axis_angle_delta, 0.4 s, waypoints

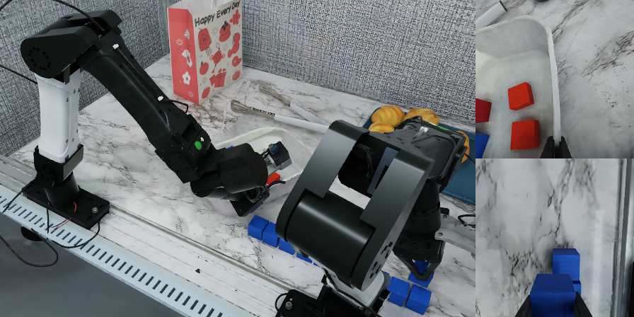R 144 -390 85, 1 -32 -95, -100 2 -2, 30. L 196 -69 62, 74 -24 -62, -50 -82 -27, 5. Camera -366 -326 658, 67 38 -64, 49 -87 0

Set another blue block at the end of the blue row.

right position: 0.1 -2.8 0.0; rotation: -0.83 -0.47 0.30 2.2; gripper: 1.5
left position: 0.0 0.0 0.0; gripper: 0.3
